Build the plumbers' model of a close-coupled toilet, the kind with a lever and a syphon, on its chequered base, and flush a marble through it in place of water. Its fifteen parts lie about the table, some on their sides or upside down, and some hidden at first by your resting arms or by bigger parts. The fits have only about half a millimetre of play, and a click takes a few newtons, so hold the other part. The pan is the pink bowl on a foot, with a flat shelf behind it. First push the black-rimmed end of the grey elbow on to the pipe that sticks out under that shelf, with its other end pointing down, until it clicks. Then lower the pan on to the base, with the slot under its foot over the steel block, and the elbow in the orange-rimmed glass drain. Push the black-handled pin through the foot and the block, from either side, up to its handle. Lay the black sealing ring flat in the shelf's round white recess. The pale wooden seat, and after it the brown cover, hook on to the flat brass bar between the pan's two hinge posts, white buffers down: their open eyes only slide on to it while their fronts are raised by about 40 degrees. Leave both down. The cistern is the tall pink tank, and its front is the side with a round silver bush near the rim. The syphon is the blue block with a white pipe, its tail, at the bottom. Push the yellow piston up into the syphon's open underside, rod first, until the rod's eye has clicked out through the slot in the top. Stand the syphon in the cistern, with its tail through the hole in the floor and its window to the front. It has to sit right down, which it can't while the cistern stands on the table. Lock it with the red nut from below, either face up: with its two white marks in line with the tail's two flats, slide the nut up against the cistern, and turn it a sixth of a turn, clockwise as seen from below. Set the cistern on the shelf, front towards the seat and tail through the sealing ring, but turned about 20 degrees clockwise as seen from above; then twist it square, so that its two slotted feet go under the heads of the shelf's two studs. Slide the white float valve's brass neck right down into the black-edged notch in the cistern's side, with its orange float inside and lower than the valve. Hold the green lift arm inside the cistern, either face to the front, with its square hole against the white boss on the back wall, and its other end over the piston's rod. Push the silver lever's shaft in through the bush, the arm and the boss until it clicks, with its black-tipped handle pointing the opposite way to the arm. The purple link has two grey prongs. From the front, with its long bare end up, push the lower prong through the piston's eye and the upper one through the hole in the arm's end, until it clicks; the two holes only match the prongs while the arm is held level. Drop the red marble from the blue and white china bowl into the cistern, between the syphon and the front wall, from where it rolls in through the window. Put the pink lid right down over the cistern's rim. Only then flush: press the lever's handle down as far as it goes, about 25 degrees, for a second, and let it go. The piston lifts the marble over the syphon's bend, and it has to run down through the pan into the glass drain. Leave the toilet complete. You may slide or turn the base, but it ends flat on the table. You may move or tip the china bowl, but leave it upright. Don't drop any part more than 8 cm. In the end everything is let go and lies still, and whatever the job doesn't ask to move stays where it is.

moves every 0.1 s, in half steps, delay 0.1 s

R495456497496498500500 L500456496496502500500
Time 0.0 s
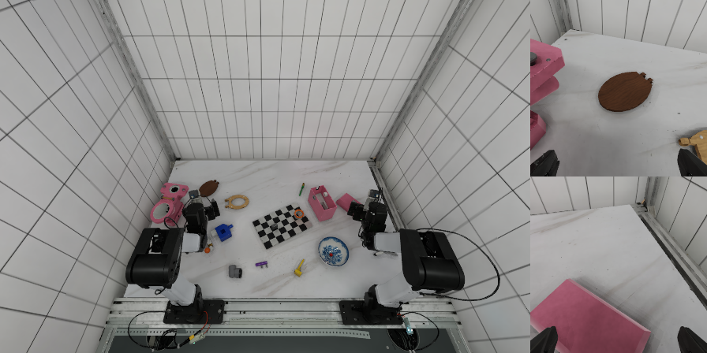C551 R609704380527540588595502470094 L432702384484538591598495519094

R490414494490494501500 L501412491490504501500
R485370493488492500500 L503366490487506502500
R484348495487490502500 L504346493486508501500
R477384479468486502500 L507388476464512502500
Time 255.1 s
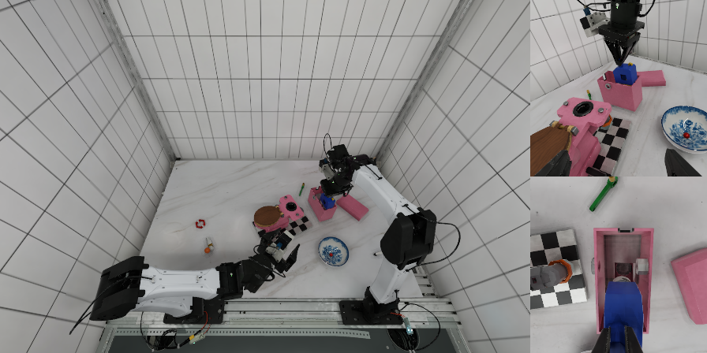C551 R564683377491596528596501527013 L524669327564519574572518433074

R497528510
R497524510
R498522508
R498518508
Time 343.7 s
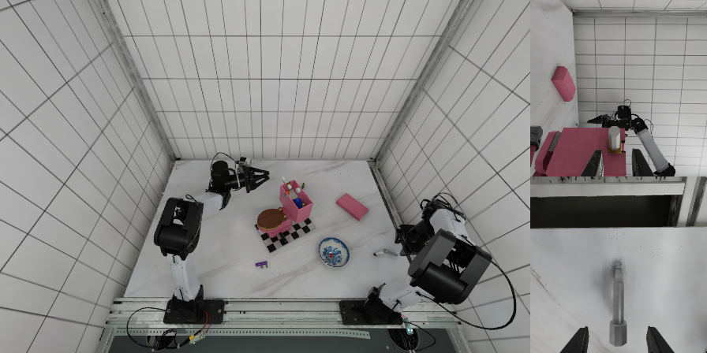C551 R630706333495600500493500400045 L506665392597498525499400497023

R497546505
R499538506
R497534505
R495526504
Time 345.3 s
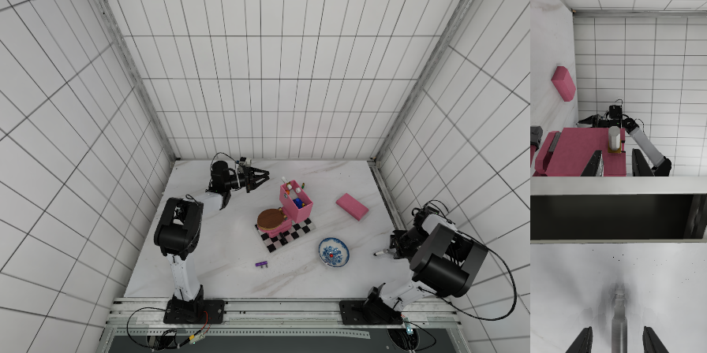C551 R629717333495600500494500400041 L506665392597498525499400497023

hold
hold
hold
R500500500500502500460
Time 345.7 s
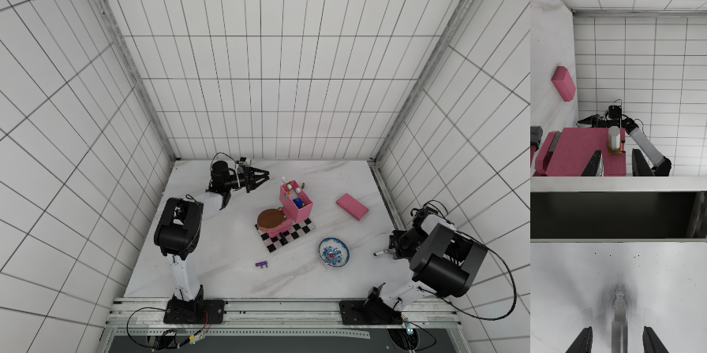C551 R629717333495600500494500400041 L506665392597498525499400497023

R500500500500500500460
R498500499500500500483
R500500500500500500490
R500500500500500500490
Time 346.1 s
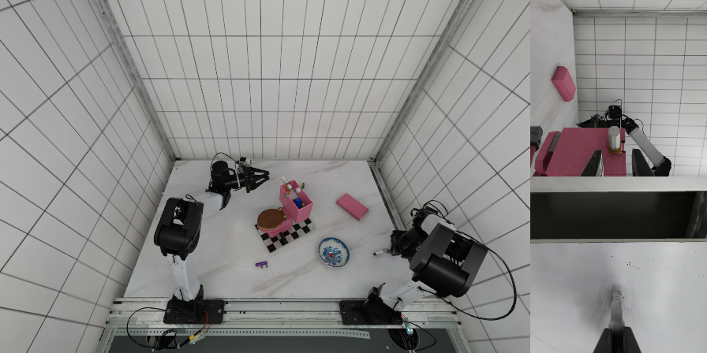C551 R629717333496600500494500400011 L506665392597498525499400497023

R500500500500500500490
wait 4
R493462500503500499490 L510468471494498499511
R489426503 L522438443490498497511
R466388510514500499490 L530410415487496495507
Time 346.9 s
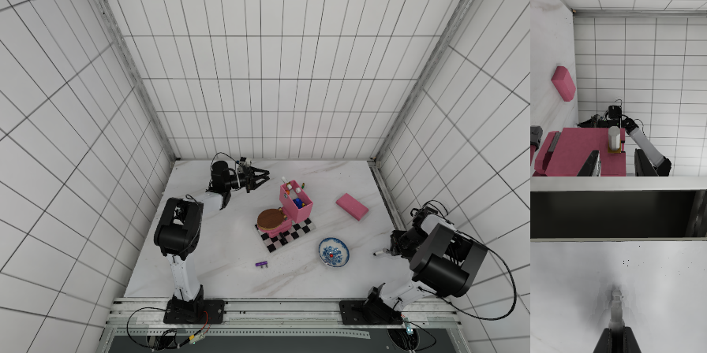C551 R628717333495600500494499400011 L507664391597498526499400498030

R451358524525500497490 L530394399484496492500
R438368521529500499490 L524416409481494493500
R434388516526502504490 L517454424474492493500
R439406512522504506490 L516486435467490497500
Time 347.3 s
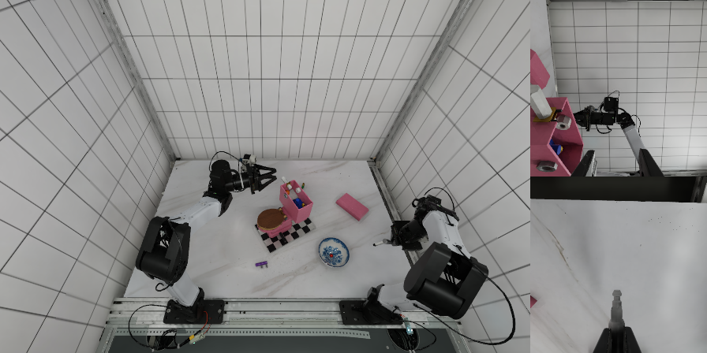C551 R622699336499599511497511401011 L513645376597493524494400496034

R455434508515504507490 L510508457468490499500
R454432514521504503490 L512504453471490499500
R448428520527502502490 L512500444474490496500
R438416526532502501490 L518500427474490496500
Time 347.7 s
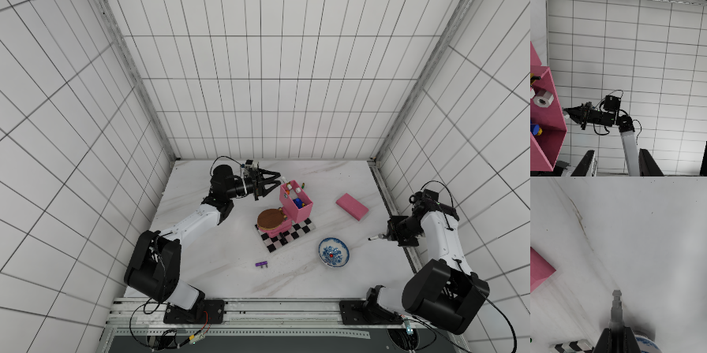C551 R614690338498598518496518402011 L516643368596495527493400505034

R453426523528502500490 L511500443479492497500
R452430525529504501490 L499502471485492498500
R447434526531506502490 L492512498487492499500
R435428531537504501490 L492522502486494501500
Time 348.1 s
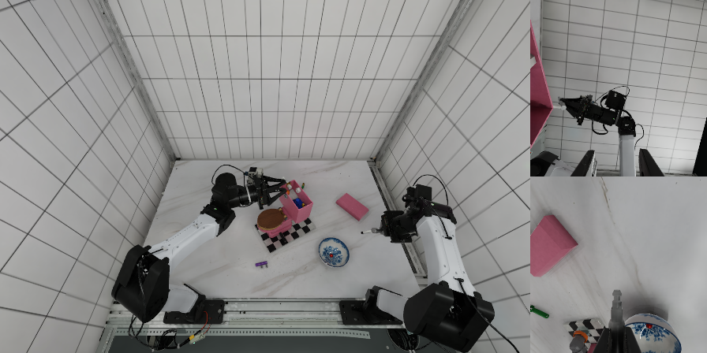C551 R605682340497596528498528404011 L520640359596494528491401509034

R455436529532506501490 L493522500487496502500
R459434534535508500490 L494520499487496502500
R457432540538508499490 L494516499490496501500
R443420545543506498490 L495504497
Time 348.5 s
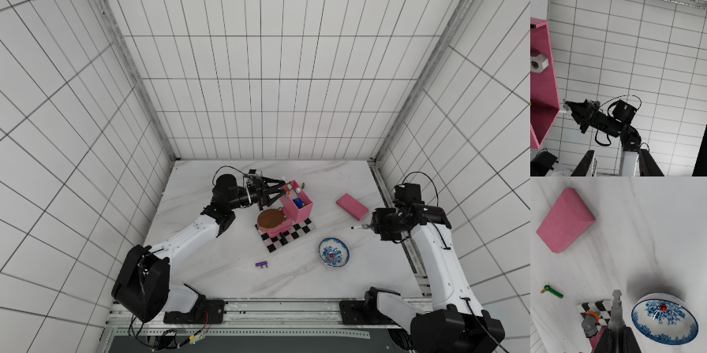C551 R595677342496593538499538407011 L519643360595496530491401514034

R461426537540508499490 L496496495
R465422539540510499490 L498492496
R460420544542510500490 L499496497
R443410548547508500490
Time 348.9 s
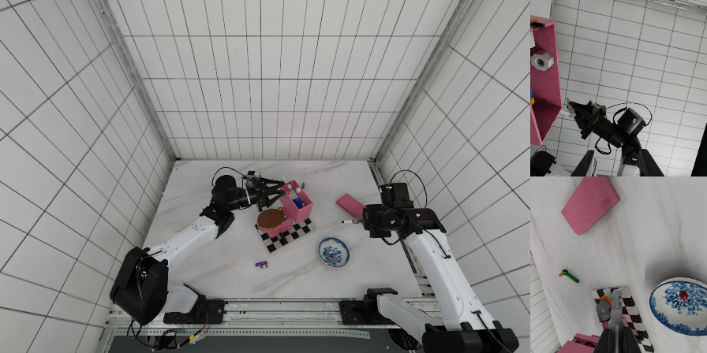C551 R586671345496587548501548412011 L518643359595496531491402515034

R461418542543510502490
R465414542545512503490
R461410542547512503490
R444400546550508502490
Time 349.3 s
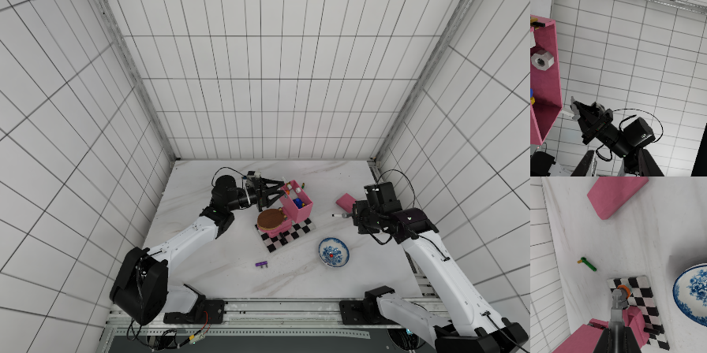C551 R577666348497581559502559419011 L518643359595496531491402515034

R461408542544510505490
R466408545544514505490
R459410545544512505490
R440404546548508505490
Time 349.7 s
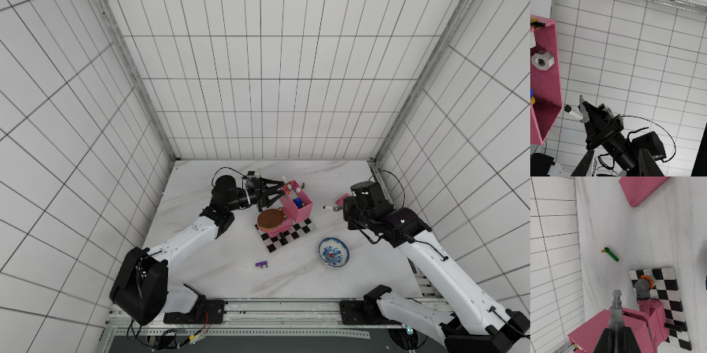C551 R568659351497572570504570428011 L518643359595496531491402515034

R459412541543510507490
R462408540543512510490
R457402540546510509490
R442396542549508508490
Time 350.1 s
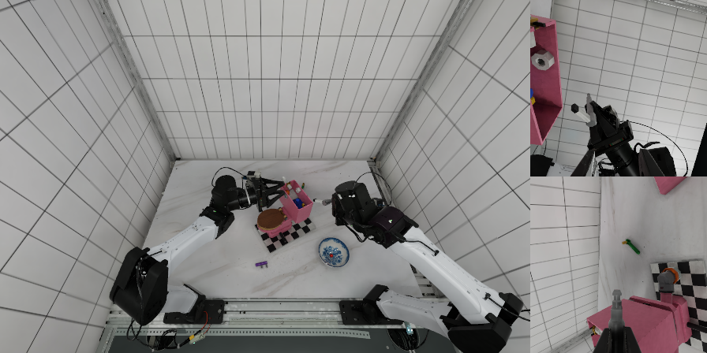C551 R559653355497562578505578438011 L518643359595496531491402515034

R457408537540508510490
R456416539542510511490
R449422539547508512490
R437426539549506511490
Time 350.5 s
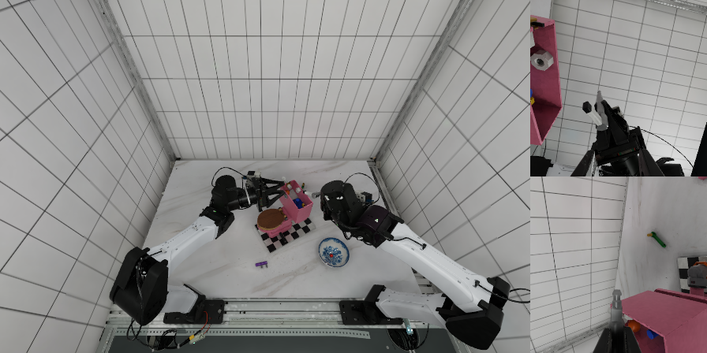C551 R549647358497550586506586450011 L518643359595496531491402515034

R454438533540506508490
R467454532535508507490
R473460526534506506490
R471468522532504505490
